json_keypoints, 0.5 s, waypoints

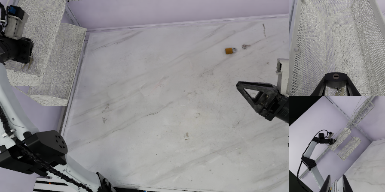R 285 -102 290, 40 87 28, 69 -8 -72, 19. L 408 527 357, 70 20 -69, -11 -92 -37, 32. Camera 1 2 848, 41 23 -88, 10 -97 -21
{"right": {"points": [237.8, -206.9, 256.7, 271.8, -100.4, 304.6, 298.8, -103.5, 276.1]}, "left": {"points": [324.6, 503.5, 439.2, 405.4, 503.2, 346.7, 411.1, 551.3, 366.3]}}

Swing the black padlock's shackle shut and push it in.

{"right": {"points": [237.8, -206.8, 256.8, 271.4, -100.3, 305.0, 299.0, -103.3, 275.9]}, "left": {"points": [322.9, 502.2, 426.5, 398.5, 514.4, 333.6, 401.1, 533.1, 340.2]}}
